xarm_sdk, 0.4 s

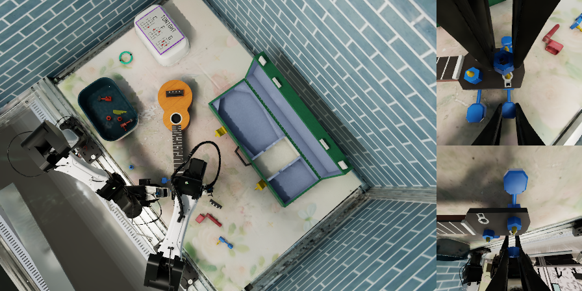R 176 -97 97, -32 25 -91, -58 -81 -2, 16. L 133 -67 38, 58 -43 -69, -61 -79 -2, 21. Camera 307 -181 1269, 8 10 -99, 77 -64 0
right.set_servo_cartesian([175.9, -96.7, 96.8, -179.0, 24.1, -35.2])
right.set_gripper_position(148)
left.set_servo_cartesian([133.0, -67.1, 37.6, -178.2, -46.5, -38.8])
left.set_gripper_position(192)

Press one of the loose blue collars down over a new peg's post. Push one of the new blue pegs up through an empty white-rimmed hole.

right.set_gripper_position(0)
left.set_servo_cartesian([133.6, -67.7, 50.8, -179.2, -47.6, -37.9])
left.set_gripper_position(0)
